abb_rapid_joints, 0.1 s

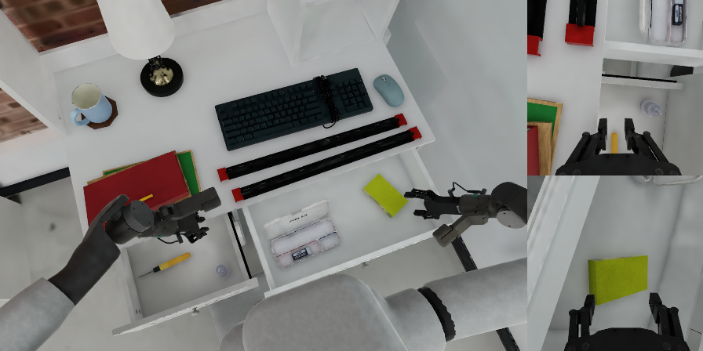R joints 34 99 -96 -88 -31 -37 -22, 214 -453 -54, 43 51 -74, 71 31 63, 66. L joints -93 60 114 -113 -49 34 -38, 339 125 45, 1 -44 -90, -100 -7 3, 21. Camera 105 44 1028, 30 -11 -95, -34 -94 0
T_ROB_R: MoveAbsJ [34.2,99.3,-96.5,-87.9,-31.3,-37.4,-22.5], vmax, fine, tool0;
T_ROB_R: g_MoveTo 65.7;
T_ROB_L: MoveAbsJ [-93.4,60.2,114.4,-113.3,-49.5,34.3,-37.6], vmax, fine, tool0;
T_ROB_L: g_MoveTo 21.0;

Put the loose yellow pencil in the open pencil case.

T_ROB_R: g_MoveTo 65.6;
T_ROB_L: MoveAbsJ [-95.2,62.7,115.2,-110.7,-47.4,31.9,-41.5], vmax, fine, tool0;
T_ROB_L: g_MoveTo 19.6;
